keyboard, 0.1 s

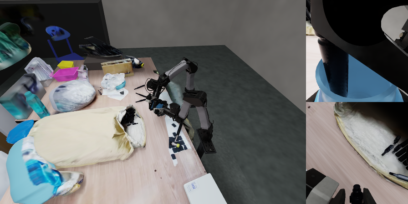R -8 806 789, -31 72 -62, -85 8 52, 26. L 31 847 860, -78 5 63, 23 -91 36, 83. Camera 954, 0 68 73, 100 0 0

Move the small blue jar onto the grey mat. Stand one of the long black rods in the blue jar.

R> x1 L> w1 x41
